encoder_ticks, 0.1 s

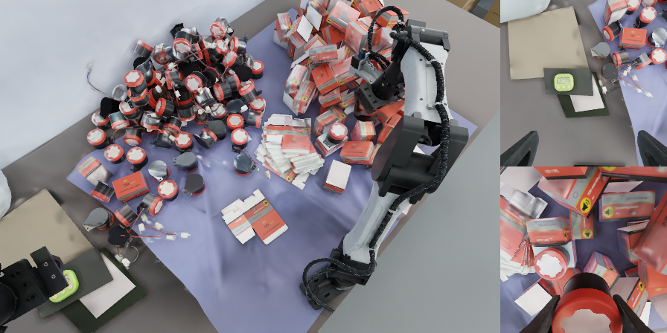R joints -47 117 113 -80 -8 -42, 300 -518 158, 19 2 -98, -8 -100 -3, 50. L joints 13 77 97 -83 5 12, 278 279 299, 46 1 -89, 0 -100 -2, 94. Camera 54 0 800, 37 -23 -90, -53 -85 0
1509,3378,3334,1143,1952,1567,50,2197,2927,3154,1105,2107,2186,94

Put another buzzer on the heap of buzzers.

1560,3287,3226,1179,1956,1601,44,2197,2927,3154,1105,2107,2186,94
